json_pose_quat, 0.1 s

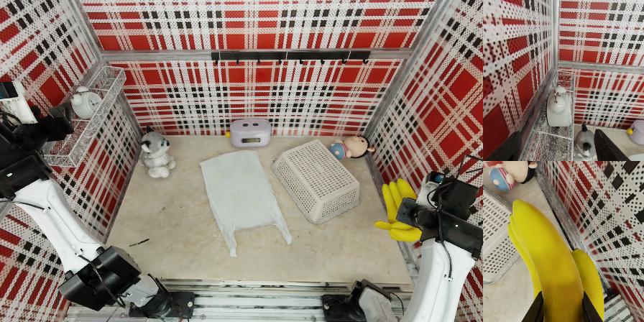R 207 -435 275, 55 -36 -76, -45 -89 9, 32. L 357 533 518, 99 13 -7, 13 -99 3, 75. Camera -104 40 893, 62 2 -78, 2 -100 -1
{"right": {"position": [0.207, -0.435, 0.275], "rotation": [0.122, 0.916, -0.203, 0.325], "gripper": 0.032}, "left": {"position": [0.357, 0.533, 0.518], "rotation": [0.035, -0.727, -0.059, -0.683], "gripper": 0.075}}

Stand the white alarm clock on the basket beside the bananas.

{"right": {"position": [0.210, -0.437, 0.279], "rotation": [0.127, 0.912, -0.202, 0.333], "gripper": 0.000}, "left": {"position": [0.364, 0.540, 0.496], "rotation": [0.028, -0.747, -0.092, -0.658], "gripper": 0.076}}
